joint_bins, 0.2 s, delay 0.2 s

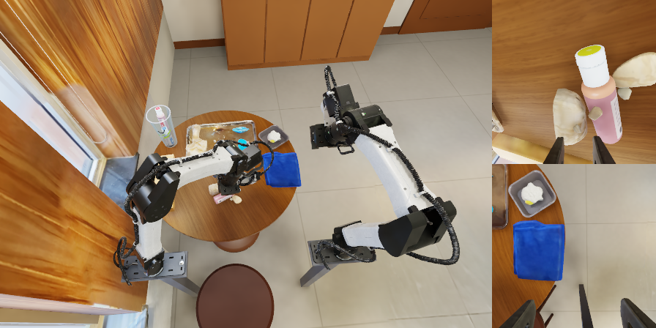R joints 13 72 79 -69 6 12, 284 -262 249, 47 0 -88, 0 -100 0, 69. L joints -53 111 81 -65 -18 27, 246 71 63, 20 25 -95, -96 -13 -24, 23. Camera -193 2 900, 53 -2 -85, -7 -100 -3

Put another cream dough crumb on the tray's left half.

128 128 128 128 128 128 188 129 129 125 132 128 129 64
